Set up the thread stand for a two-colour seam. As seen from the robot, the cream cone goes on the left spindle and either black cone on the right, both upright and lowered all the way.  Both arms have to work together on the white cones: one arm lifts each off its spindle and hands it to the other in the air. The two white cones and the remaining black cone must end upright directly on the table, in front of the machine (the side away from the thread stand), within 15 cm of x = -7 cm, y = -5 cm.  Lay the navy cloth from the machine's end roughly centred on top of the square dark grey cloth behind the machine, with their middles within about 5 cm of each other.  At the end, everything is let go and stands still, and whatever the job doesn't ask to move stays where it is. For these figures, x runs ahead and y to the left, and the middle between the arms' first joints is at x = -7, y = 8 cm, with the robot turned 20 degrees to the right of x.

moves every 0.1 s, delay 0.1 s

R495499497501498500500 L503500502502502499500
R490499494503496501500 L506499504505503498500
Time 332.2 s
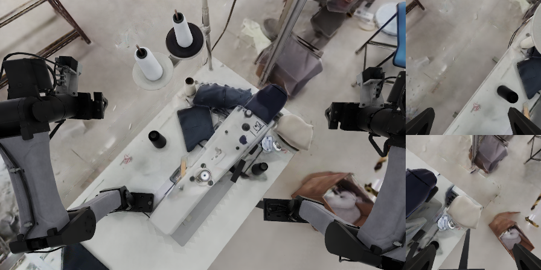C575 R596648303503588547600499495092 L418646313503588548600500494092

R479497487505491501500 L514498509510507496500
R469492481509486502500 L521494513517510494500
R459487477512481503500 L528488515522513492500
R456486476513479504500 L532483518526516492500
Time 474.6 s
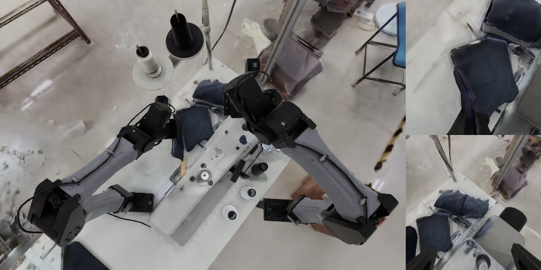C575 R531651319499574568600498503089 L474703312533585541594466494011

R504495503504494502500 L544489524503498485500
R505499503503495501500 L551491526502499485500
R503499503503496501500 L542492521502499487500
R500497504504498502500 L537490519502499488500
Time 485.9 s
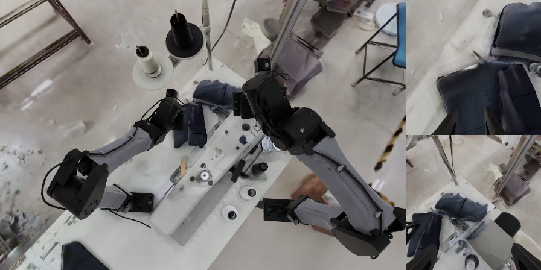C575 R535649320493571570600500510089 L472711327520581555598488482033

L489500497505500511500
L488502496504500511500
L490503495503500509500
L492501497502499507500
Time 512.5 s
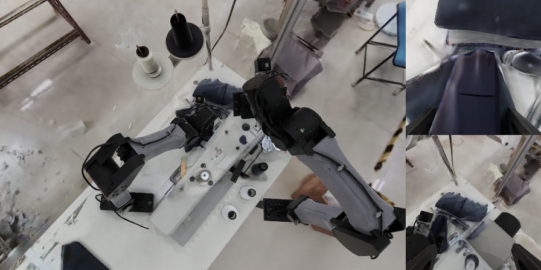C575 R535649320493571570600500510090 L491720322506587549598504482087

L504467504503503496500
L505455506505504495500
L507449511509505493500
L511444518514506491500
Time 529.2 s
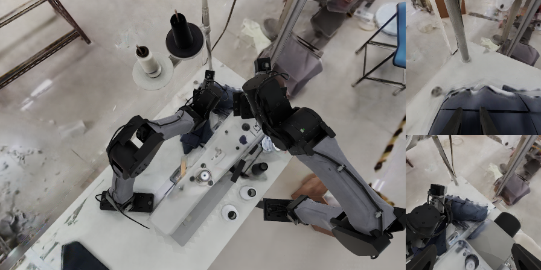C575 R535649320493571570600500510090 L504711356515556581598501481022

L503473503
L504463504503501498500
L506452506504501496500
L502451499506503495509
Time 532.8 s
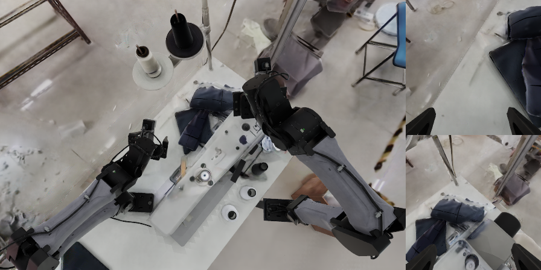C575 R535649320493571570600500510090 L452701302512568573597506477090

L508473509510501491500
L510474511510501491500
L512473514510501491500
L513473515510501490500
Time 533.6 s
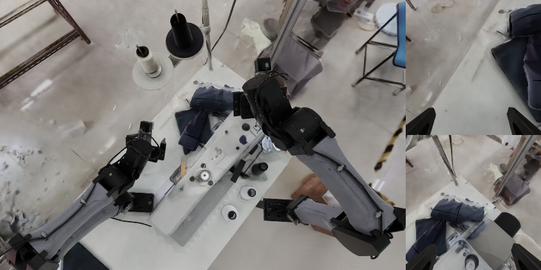C575 R535649320493571570600500510090 L451700301513567573597505478090

L513476514510501492500
L511478513509501493500
L510480511507501494500
L507484508506501496500
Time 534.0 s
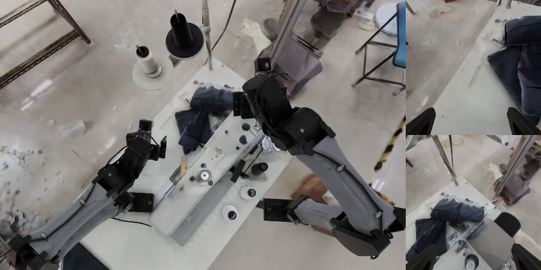C575 R535649320493571570600500510090 L452697302516564575597502477090

L505489506504500497500
L502496502
hold
hold
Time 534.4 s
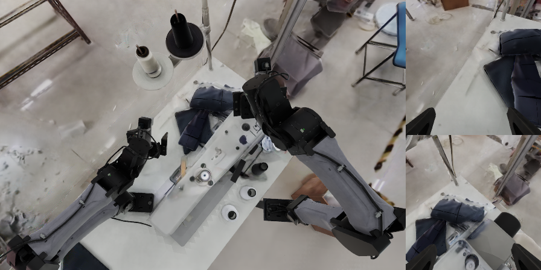C575 R535649320493571570600500510090 L454694304519560578597500477090

hold
L499502501500501501500
L500503502500503501500
L501505503500505501494
L502507503499506501494
L504511502499508501490
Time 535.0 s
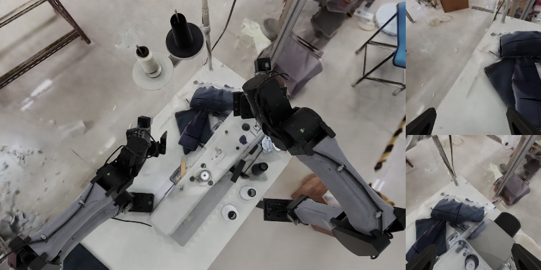C575 R535649320493571570600500510090 L454693306520559579597500476087

L505514501498509501493
L505516501498510501491
L505520500497511502494
L506522499497511502491
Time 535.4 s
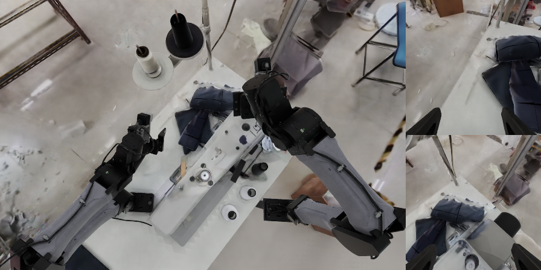C575 R535649320493571570600500510090 L455692308525556579595499470075

L507522499497512502494
L507521499497512501491
L506520499498511501494
L507519499498512501491
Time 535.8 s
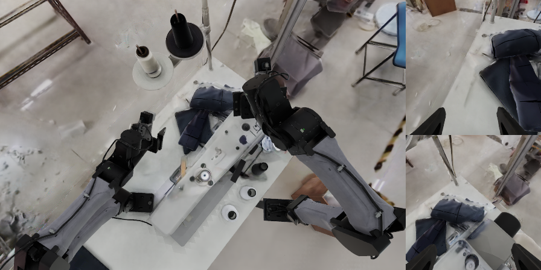C575 R535649320493571570600500510090 L456695310531558576592500462062

L508520498498512501494
L507520499498512501491
L508520499498512501494
L508519499498512501491
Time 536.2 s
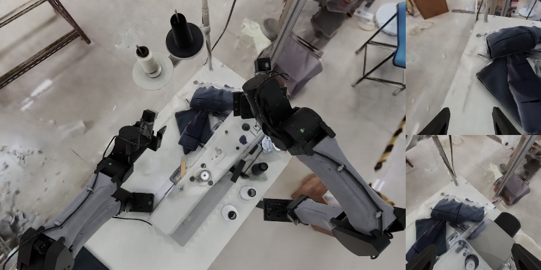C575 R535649320493571570600500510090 L457698312537558573589501454051

L509518499498512500493
L509518499498512500490
L509517500498512500493
L511516501498513500491
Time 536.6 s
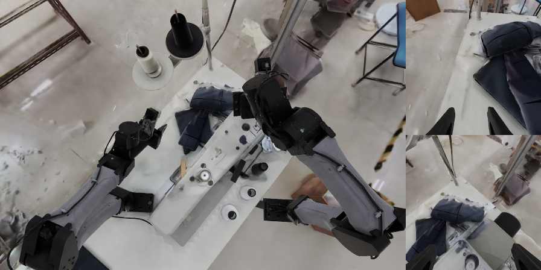C575 R535649320493571570600500510090 L459700314542559569585501448040

L512514503499513499493
L514512507500514499490
L516508510501514498493
L520505515502515498490
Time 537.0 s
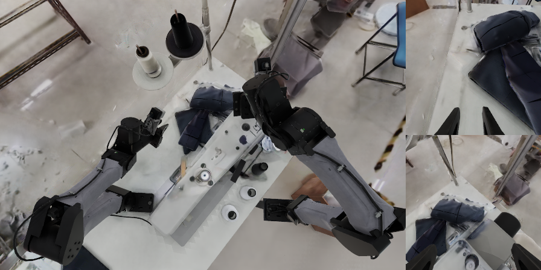C575 R535649320493571570600500510090 L461706316548561563580500440028

L523506518502515498493
L525508520502515498492
L526510520501514498495
L526511519501512498494
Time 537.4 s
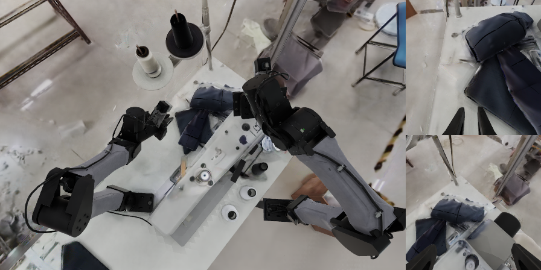C575 R535649320493571570600500510090 L467708323555560558572500431017

L527512517501511498500
L526513514500509498500
L527515511499509499500
L525515508499507499500
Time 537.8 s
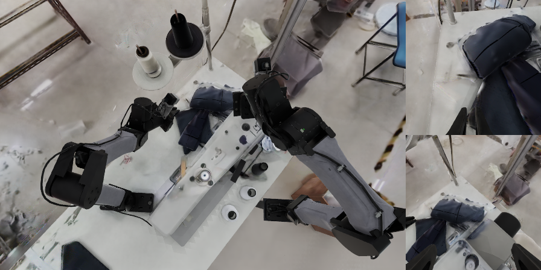C575 R535649320493571570600500510090 L473711331559559555568501426012

L522515506499506499500
L520515504498504499500
L518514504498503499500
L516512504497502500500
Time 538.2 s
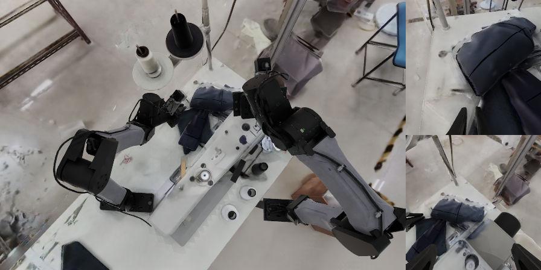C575 R535649320493571570600500510090 L479713336562558553564502423012

L514511503497501500500
L511511502496500500500
L509513501495499500500
L505514499495499501500
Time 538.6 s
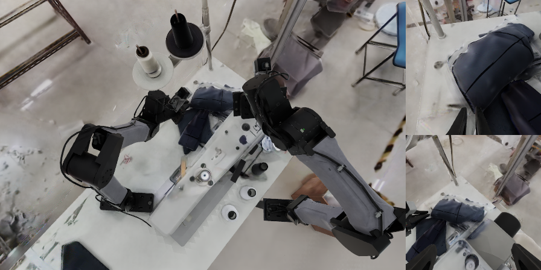C575 R535649320493571570600500510090 L484713339564556552562503422012

L505514499495498501500
L505514498495499501500
L505515498494499501500
L505515498494499501500
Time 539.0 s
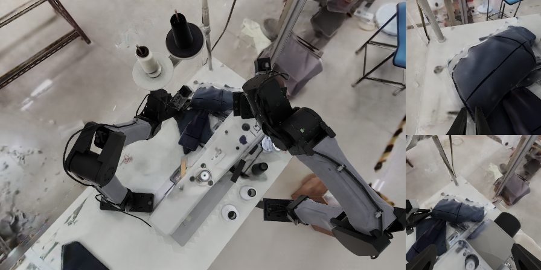C575 R535649320493571570600500510090 L485712340564556553562503422012

L506516498494498501500
L505518496493498501500
L503518494493498501500
L500517494493498501500
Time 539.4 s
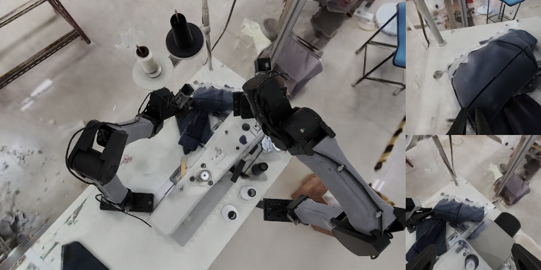C575 R535649320493571570600500510090 L487712342564555553562503422012

L500517494493499501500
L500517494494499501500
L500517493494499502500
L499515493494499502500
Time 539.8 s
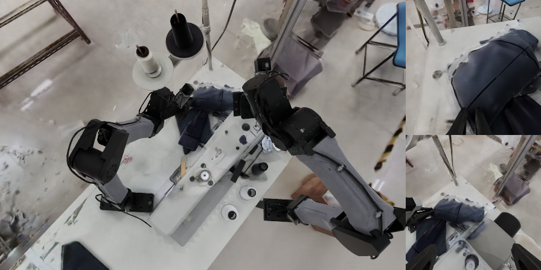C575 R535649320493571570600500510090 L487713342564556553562503422012

L499514493495499502500
L499513493495500502500
L498512493495500502500
L498511494496500502500
